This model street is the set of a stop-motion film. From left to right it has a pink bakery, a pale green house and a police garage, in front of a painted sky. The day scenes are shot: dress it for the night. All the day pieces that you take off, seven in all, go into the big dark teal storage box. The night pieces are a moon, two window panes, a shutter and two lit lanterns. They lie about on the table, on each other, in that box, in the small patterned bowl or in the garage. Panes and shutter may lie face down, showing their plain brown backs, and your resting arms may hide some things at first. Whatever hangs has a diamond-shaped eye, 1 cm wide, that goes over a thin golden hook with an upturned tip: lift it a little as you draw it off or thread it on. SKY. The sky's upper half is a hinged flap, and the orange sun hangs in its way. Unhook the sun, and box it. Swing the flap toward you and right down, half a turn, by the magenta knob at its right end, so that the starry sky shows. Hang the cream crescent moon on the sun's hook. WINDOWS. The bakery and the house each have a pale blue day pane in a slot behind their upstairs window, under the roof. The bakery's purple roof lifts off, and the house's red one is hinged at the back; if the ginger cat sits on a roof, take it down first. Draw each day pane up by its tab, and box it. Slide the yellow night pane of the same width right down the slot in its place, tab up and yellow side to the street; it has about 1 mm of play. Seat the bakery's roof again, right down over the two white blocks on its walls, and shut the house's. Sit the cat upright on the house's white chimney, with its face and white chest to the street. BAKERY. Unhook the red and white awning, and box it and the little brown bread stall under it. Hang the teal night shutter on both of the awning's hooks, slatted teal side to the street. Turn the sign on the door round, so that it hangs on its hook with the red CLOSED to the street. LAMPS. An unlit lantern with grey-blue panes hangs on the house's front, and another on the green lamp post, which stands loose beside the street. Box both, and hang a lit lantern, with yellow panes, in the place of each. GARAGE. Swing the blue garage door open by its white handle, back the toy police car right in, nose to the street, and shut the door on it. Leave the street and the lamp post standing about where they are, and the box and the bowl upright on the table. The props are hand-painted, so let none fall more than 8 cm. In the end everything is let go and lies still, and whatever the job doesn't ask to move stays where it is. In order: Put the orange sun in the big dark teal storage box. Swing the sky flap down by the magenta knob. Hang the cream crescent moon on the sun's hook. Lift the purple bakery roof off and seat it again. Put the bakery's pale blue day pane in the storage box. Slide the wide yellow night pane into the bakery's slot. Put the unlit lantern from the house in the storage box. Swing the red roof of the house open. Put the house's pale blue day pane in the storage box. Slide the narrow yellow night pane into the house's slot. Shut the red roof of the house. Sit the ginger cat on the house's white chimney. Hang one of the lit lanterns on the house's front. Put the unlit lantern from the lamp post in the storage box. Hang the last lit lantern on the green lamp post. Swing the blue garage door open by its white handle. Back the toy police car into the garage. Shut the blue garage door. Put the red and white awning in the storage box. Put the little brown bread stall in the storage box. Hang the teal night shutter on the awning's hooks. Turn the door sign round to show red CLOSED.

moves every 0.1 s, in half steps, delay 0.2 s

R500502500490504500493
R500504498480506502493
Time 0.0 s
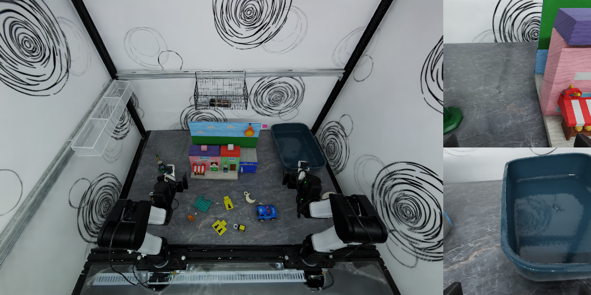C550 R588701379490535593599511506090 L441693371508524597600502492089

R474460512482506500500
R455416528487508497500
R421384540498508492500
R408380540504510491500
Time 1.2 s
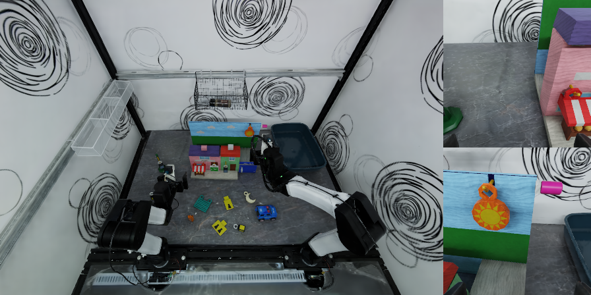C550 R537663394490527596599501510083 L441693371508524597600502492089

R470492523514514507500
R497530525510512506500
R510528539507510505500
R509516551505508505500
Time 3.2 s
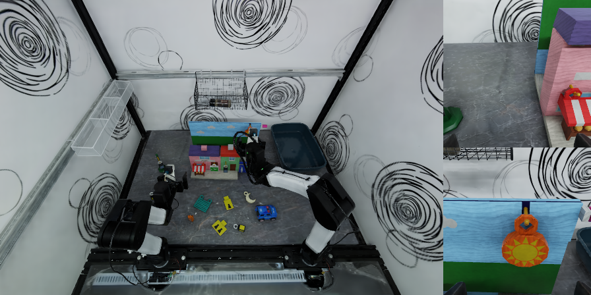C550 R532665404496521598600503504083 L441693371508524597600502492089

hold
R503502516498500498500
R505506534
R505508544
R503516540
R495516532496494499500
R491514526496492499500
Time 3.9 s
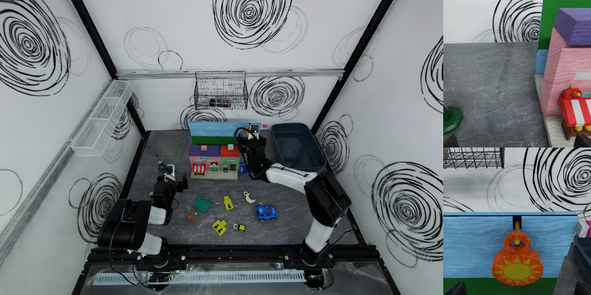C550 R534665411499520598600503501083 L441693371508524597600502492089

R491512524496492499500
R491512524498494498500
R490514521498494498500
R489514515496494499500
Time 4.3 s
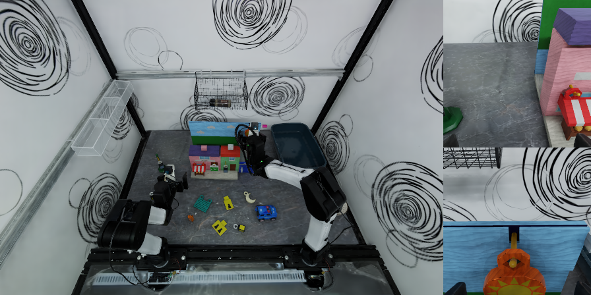C550 R534665415498520598600504501083 L441693371508524597600502492089

R491510508498494498500
R491504504498494498500
R492506502498494498500
R492506500498494500500
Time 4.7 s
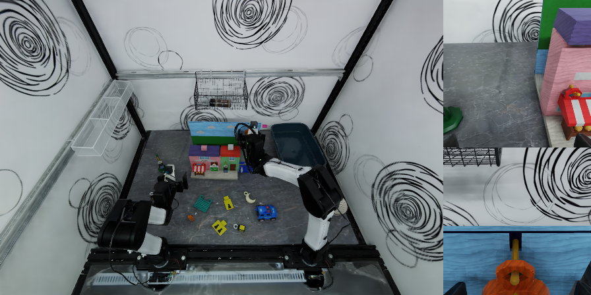C550 R534666417498521598600503501083 L441693371508524597600502492089

R492508500496494499500
R492508500
R494508499
R496508499
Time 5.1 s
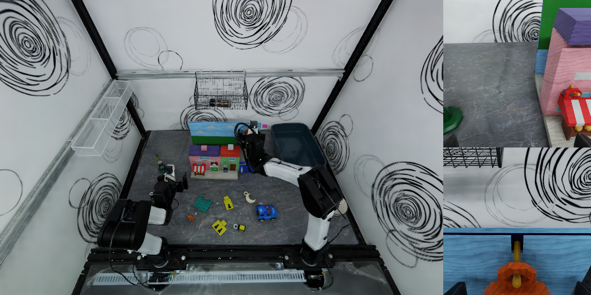C550 R533666417497521598600503503083 L441693371508524597600502492089

R498508498
R500506500
R502504500
hold
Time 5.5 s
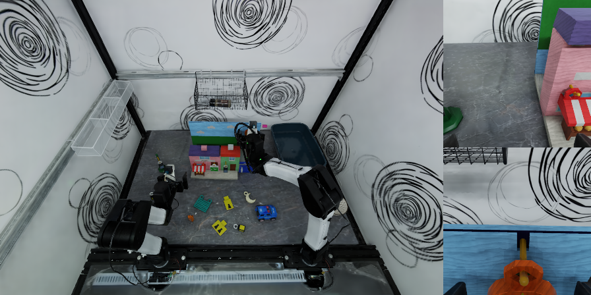C550 R533667417495522597600503504083 L441693371508524597600502492089

hold
R500500500502502502460
R500500500502502502460
R500500500502502502460
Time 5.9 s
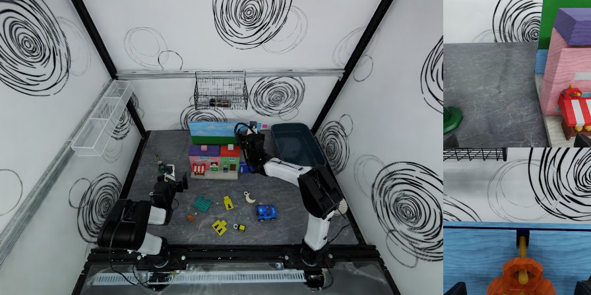C550 R533667417496522597600502504065 L441693371508524597600502492089

R500498500502502502460
R500498500502502502460
R500498500500502502460
R496492493500500500490
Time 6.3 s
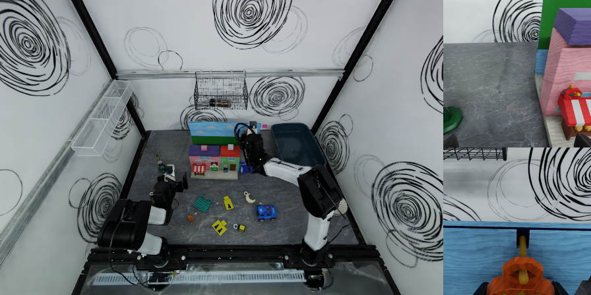C550 R533668417496522597600503504047 L441693371508524597600502492089

R493488485
R495486487
R497486488
R498486490
R496488491
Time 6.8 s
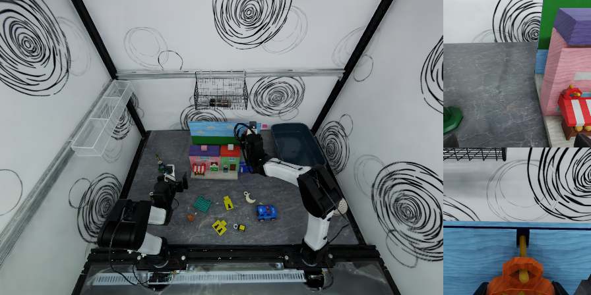C550 R533668417497522598600502503047 L441693371508524597600502492089

R496488491
R496486491
R496488491
R496488491
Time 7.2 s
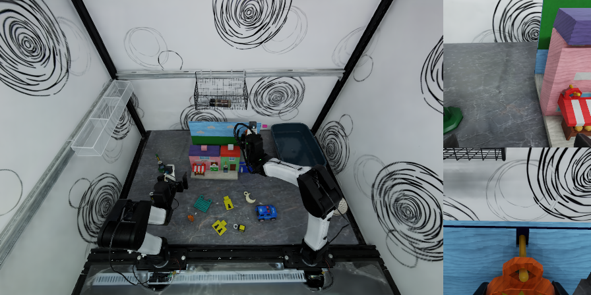C550 R533668417497522598600502503047 L441693371508524597600502492089

R496488493
R497492495
R498494498
hold
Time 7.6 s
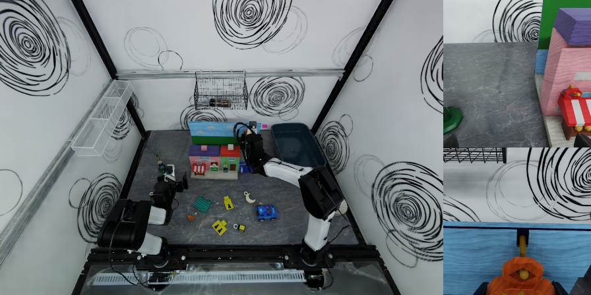C550 R533666415497523597600502503047 L441693371508524597600502492089

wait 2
R500514492496498499490
R504528483490498494490
R505526474490500494490
R504526471490500494490
R507532458488498492490
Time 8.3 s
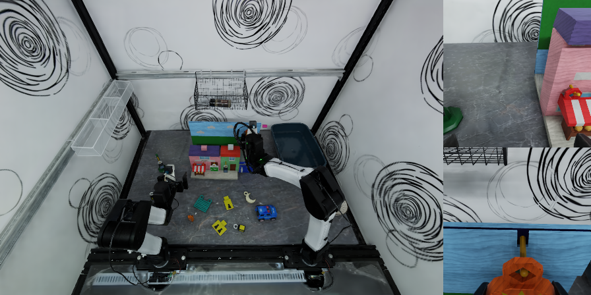C550 R533666414497523597600501503047 L441693371508524597600502492089

R513538446483500489490
R538540437465484489490
R553536433448470489490
R574510425434460498490
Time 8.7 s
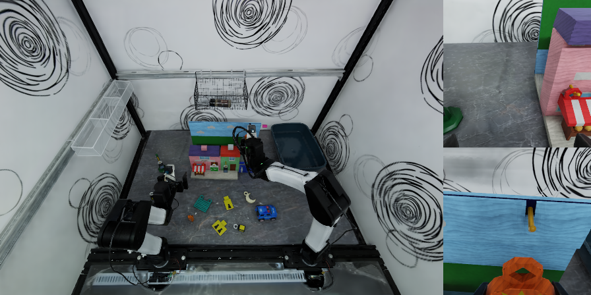C550 R532669406493531595600498508047 L441693371508524597600502492089

R591492419424458506490
R596490412416464518490
R594488404410472530490
R615530424403500535490
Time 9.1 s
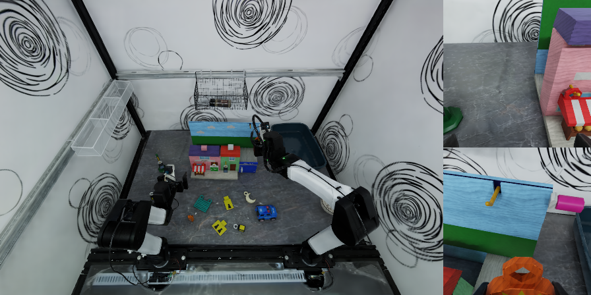C550 R547661396478553582597506523047 L441693371508524597600502492089

R636572446396526539490
R643620482400554532490
R643652508407568522490
R629670521418576507490
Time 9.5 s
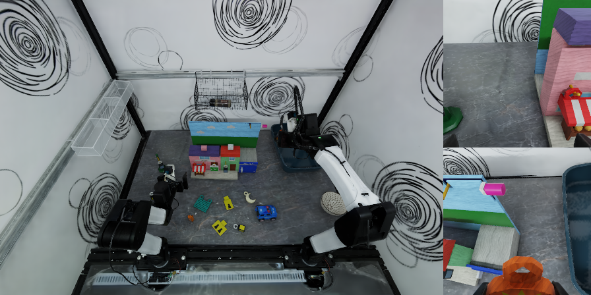C550 R570658391474575561596529505047 L441693371508524597600502492089

R624664533431578494490
R621656541443578482490
R627654548447578472490
R616650545457566472490
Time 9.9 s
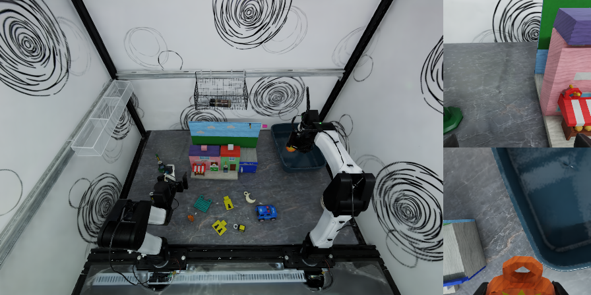C550 R587682397490592537589525461047 L441693371508524597600502492089

R602648537464556475490
R567652516476534483490
R539654510490520490490
R522628497494510493490
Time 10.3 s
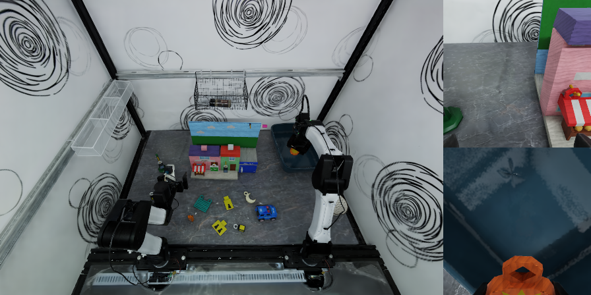C550 R599703406507597522576509436047 L441693371508524597600502492089

R519606494497506495490
R521568502499504494490
R523548501499504494490
R522540497495504495490
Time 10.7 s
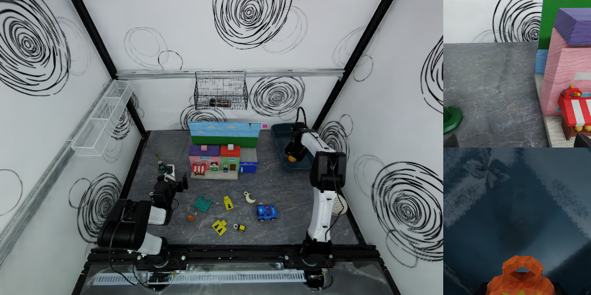C550 R600716407508597522575509434047 L441693371508524597600502492089

R520540490490504494490
R519542484489504494490
R519542482489504494490
R521542481489504494490
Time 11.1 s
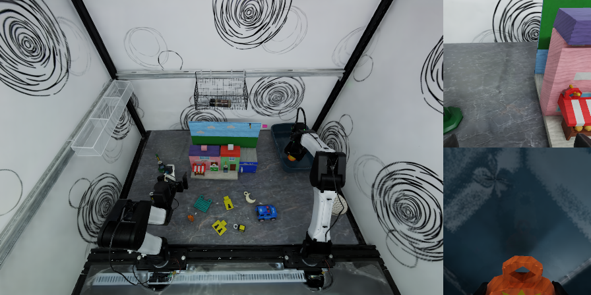C550 R600716408509597525574510434047 L441693371508524597600502492089

R517540482489504496490
R513532485489502498490
R510516490494502499490
R505502495
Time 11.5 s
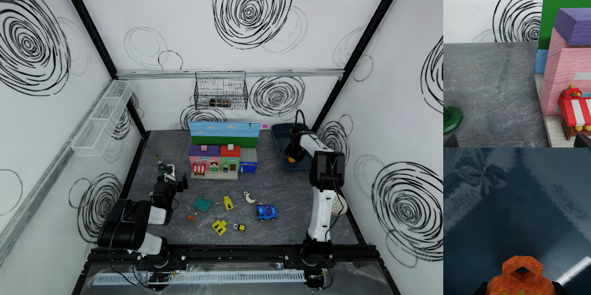C550 R602721406510597520574506433047 L441693371508524597600502492089

R502496498
R498496498
R498496498
R498496498
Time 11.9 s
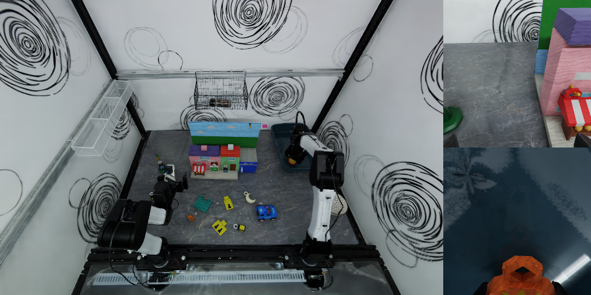C550 R603722406511597519574505432047 L441693371508524597600502492089

R498496500
R498496500
R498496502
R498496502
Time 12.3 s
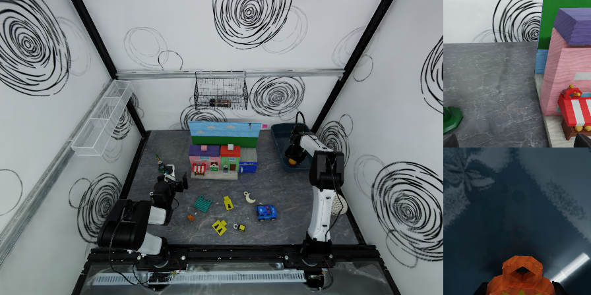C550 R603722405511598519574505432047 L441693371508524597600502492089

R498496502
R498496502
R498496502
R498496502
R498496502
R498496502
R498496502
R498496502
R498496502502500500518
R498496502502500500518
R500496502502500500516
R500496502
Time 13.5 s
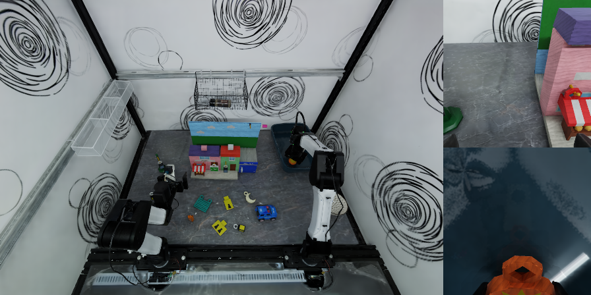C550 R603722405511598519574505432063 L441693371508524597600502492089

R500496502
R500496502
R495454495
R487410486
R480362494507502505500
R475326507516504509500
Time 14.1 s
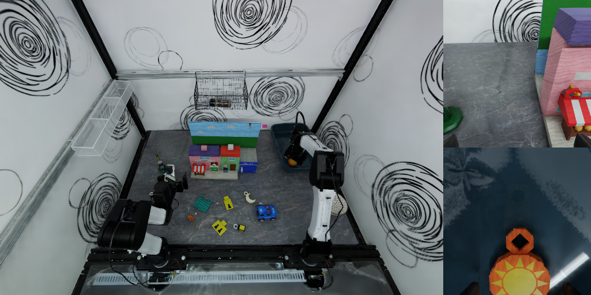C550 R602720404511598517573504432063 L441693371508524597600502492089

R443328502529518529500
R413348486533532550500
R385362471536538574500
R368364477539542588500
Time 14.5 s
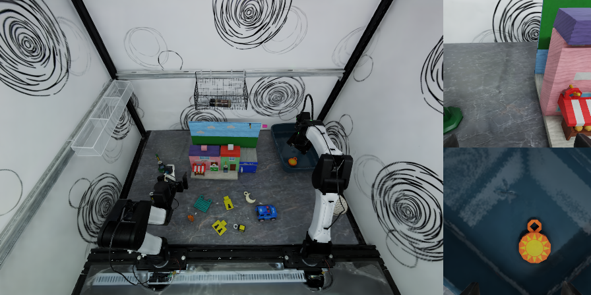C550 R597691408505594534568522430063 L441693371508524597600502492089

R363362482535538597500
R361354491534534601500
R368358494528526600471
R376364492521518596471
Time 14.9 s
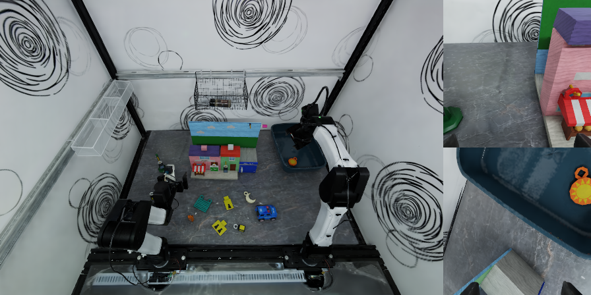C550 R578667405477581554537558428063 L441693371508524597600502492089

R398376501519510580484
R414386510518506566500
R432456527507504543500
R442512543500502529500
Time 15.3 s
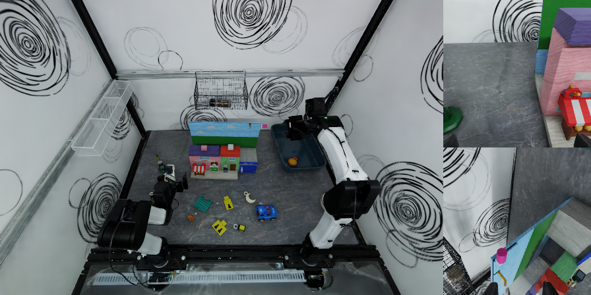C550 R561647404454560565501574432035 L441693371508524597600502492089

R457532540497498517500
R471544537494498510500
R483540526495498505500
R486526519
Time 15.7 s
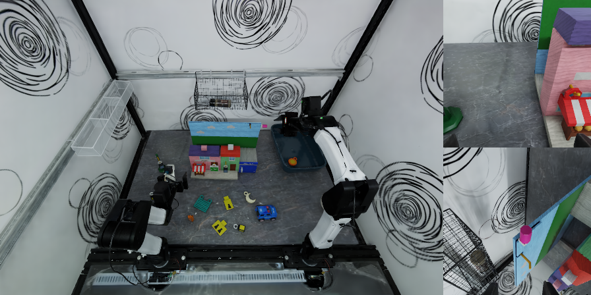C550 R556647407450557565495573432035 L441693371508524597600502492089

R487516515
R488516513
R488518513
R490518512
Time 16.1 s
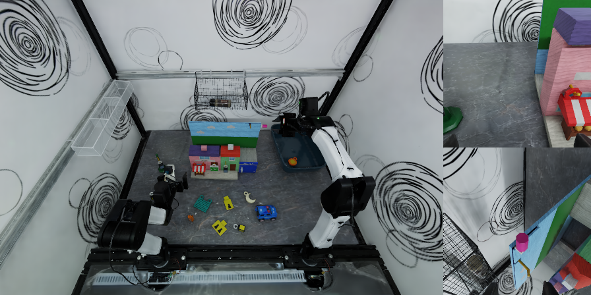C550 R556648408450557565494573432035 L441693371508524597600502492089

R490516510
R493514508
R495508503
hold
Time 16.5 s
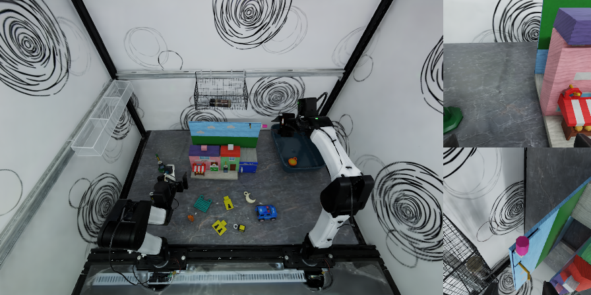C550 R555650409449557565494573432035 L441693371508524597600502492089

hold
hold
hold
hold
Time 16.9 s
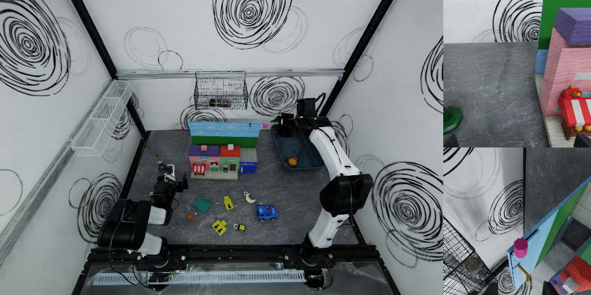C550 R553651410448556564494573431035 L441693371508524597600502492089

R489510515
R478518529502500502500
R470526541
R471522547506502501500
R482514541506502499500
R489506533508504498500
R497498525508504498500
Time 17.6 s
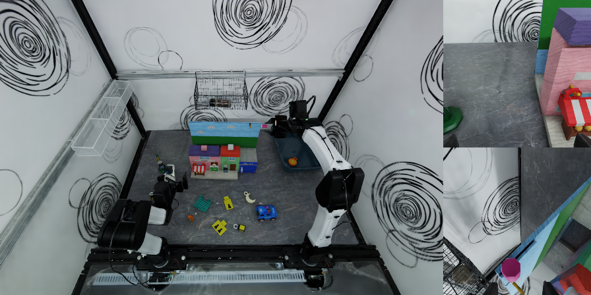C550 R548659415446557561495571430035 L441693371508524597600502492089

R500496520506504499500
R503494516505504497500
R505496513503504497500
R504492511503504497500
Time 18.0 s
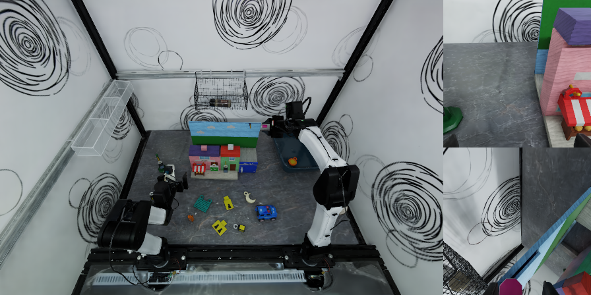C550 R547660416446557562495572430035 L441693371508524597600502492089

R506488509505504497500
R506488509505504497500
R506488509505504497500
R504488507
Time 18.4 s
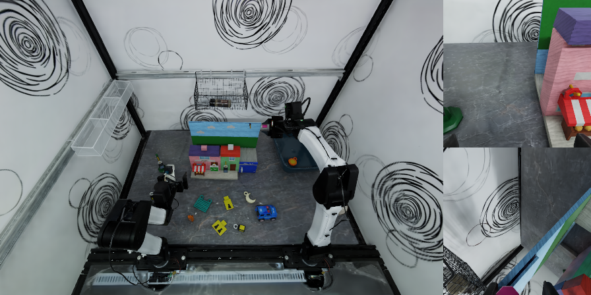C550 R547660417446557562495572430035 L441693371508524597600502492089

R503488505
R501490504
R500496502
hold
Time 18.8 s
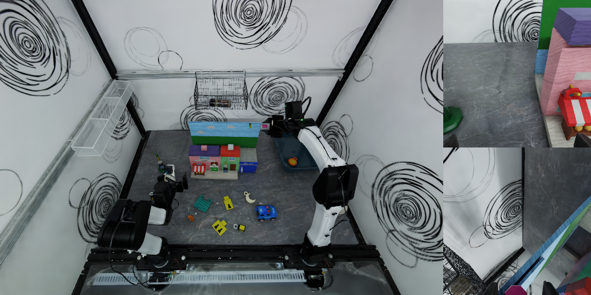C550 R547659418448556564495573432035 L441693371508524597600502492089

R500500500500500500465
R500500500500500500465
R500500500498500500487
R500500500500498500488
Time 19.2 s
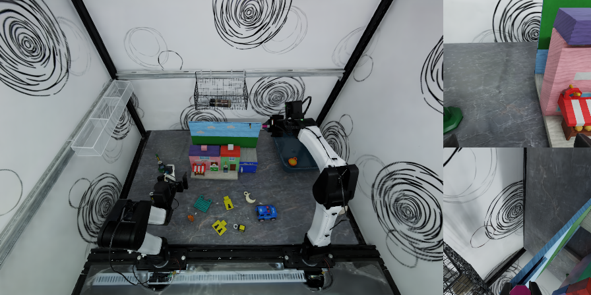C550 R547659418448556564494573432014 L441693371508524597600502492089

R500500498500498500488
R500500498500498500488
hold
hold
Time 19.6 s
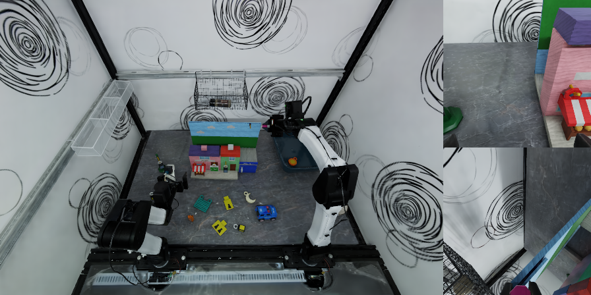C550 R547659418448556564494573432014 L441693371508524597600502492089

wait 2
R500500482502500500490
R500500463
R500510453504500499490
R501518447
R501528455
R500534463
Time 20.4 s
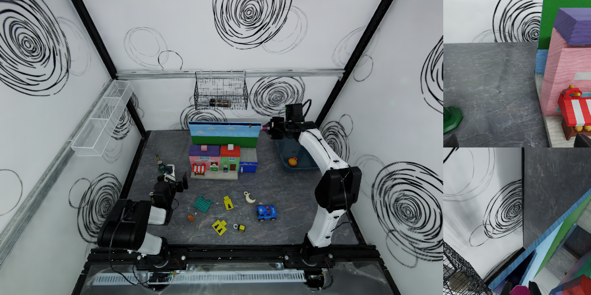C550 R547661413448556565494573432014 L441693371508524597600502492089

R500540473
R501544484
R504556499502500500490
R506566509500500500490
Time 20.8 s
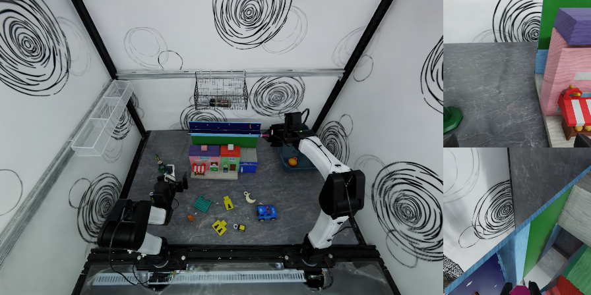C550 R547669409448557564494572431014 L441693371508524597600502492089

R507552525502500500490
R506544540502498500490
R505536544
R507524543
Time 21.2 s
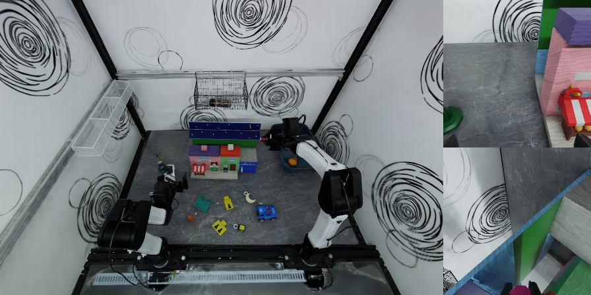C550 R547677412448557564494572431014 L441693371508524597600502492089

R508516535500500500490
R507512531
R506506527
R505500525502500500490
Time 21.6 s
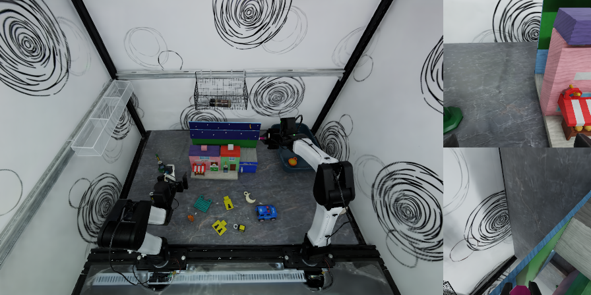C550 R547680418448556564494572431014 L441693371508524597600502492089

R505500515
R504500507
R505500503
R505500503
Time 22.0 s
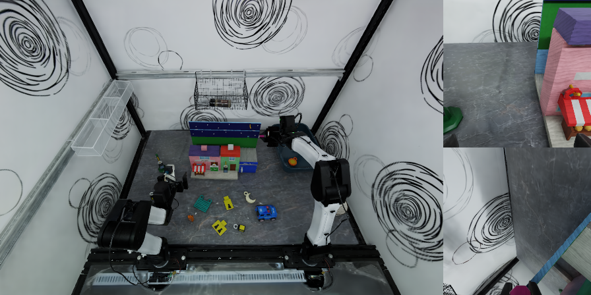C550 R547680421448556564494573432014 L441693371508524597600502492089

R505500503
R505500503
R504500501
R504500501
R504500501
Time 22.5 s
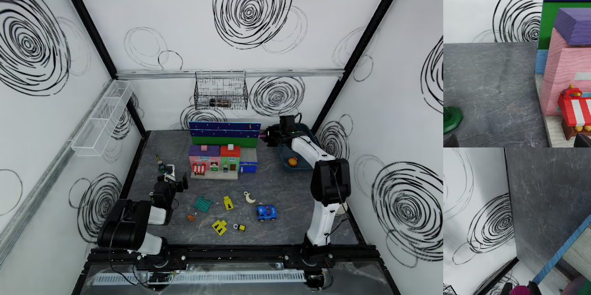C550 R547680421448556564494573432014 L441693371508524597600502492089

R504500501500500498533
R504500501500500498533
R502500500500500500526
R499506496
R495508495
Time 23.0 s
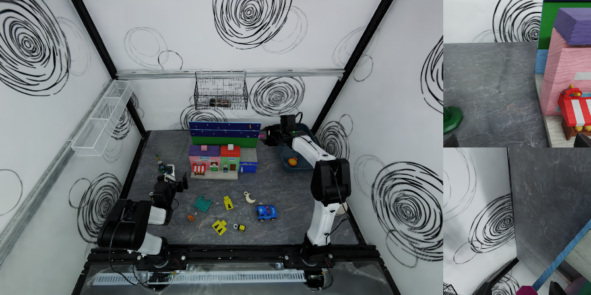C550 R549679422448555565495574433045 L441693371508524597600502492089

R495508495
R513506485
R530504477494498501500
R548496465494498501500
R561476458
R556456429498502500500
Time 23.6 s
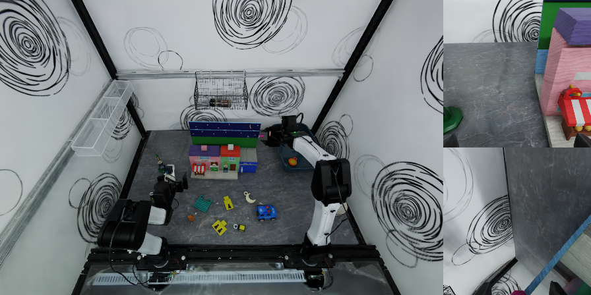C550 R552682420448557563494572430045 L441693371508524597600502492089

R545442406498504500500
R519456377495504497507
R501478363492504491507
R483512352502482463500
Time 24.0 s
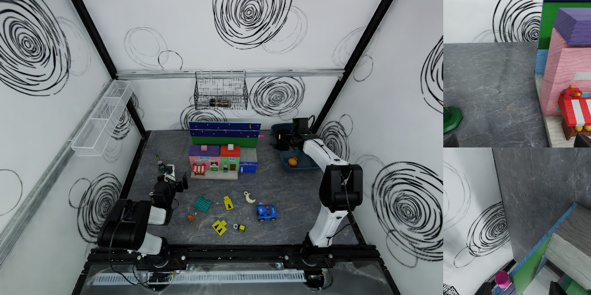C550 R561676406450559563492570429050 L441693371508524597600502492089

R468532351515458437500
R459538368526438423500
R461536386531428418500
R468532407535426417500
